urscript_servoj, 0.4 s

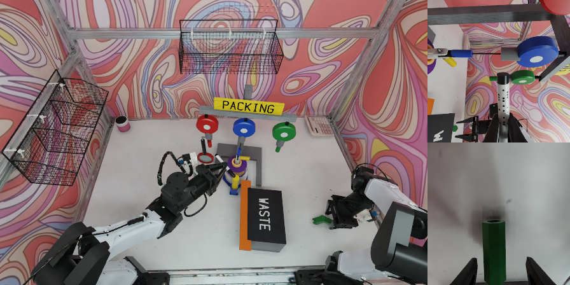R joints -24 82 44 -57 -10 71, 187 -356 48, -2 19 -98, -99 10 3, 50. L joints -40 74 29 45 10 -90, 292 24 247, 65 -76 -2, 1 -1 100, 9. Camera -114 67 872, 63 -1 -78, -2 -100 0
servoj([-0.4220, 1.4294, 0.7692, -1.0009, -0.1727, 1.2440]) # right
rq_move(122) # right
servoj([-0.6993, 1.2966, 0.5011, 0.7799, 0.1705, -1.5685]) # left
rq_move(232) # left

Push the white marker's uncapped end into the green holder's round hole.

servoj([-0.4084, 1.4698, 0.7188, -0.8893, -0.1800, 1.2573]) # right
rq_move(119) # right
servoj([-0.6993, 1.2966, 0.5003, 0.7799, 0.1705, -1.5685]) # left
rq_move(255) # left
